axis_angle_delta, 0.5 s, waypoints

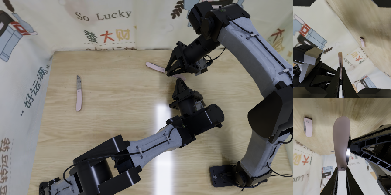R 364 -83 161, -20 65 -73, -98 -11 17, 18. L 339 -123 121, 98 7 -18, -18 68 -71, 7. Camera 108 17 705, 30 -3 -95, -9 -100 0

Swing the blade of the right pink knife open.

right position: 0.0 0.1 0.0; rotation: 0.56 0.82 0.11 0.3; gripper: 0.4
left position: 0.3 0.0 0.2; rotation: -0.89 -0.25 0.37 0.2; gripper: 0.0
